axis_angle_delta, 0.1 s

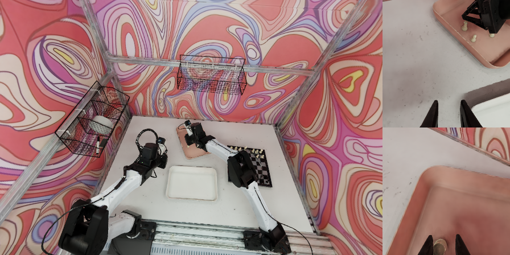R 541 102 56, 62 47 -62, 60 -80 0, 23. L 336 218 134, 73 -19 -66, -25 -97 0, 22. Camera -93 53 882, 65 3 -76, 7 -100 3

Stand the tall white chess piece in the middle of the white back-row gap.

right position: -0.6 0.1 -1.8; rotation: -0.54 0.81 0.21 1.2; gripper: 2.4
left position: 0.0 0.0 0.0; rotation: -0.11 -0.60 -0.79 0.1; gripper: 2.3
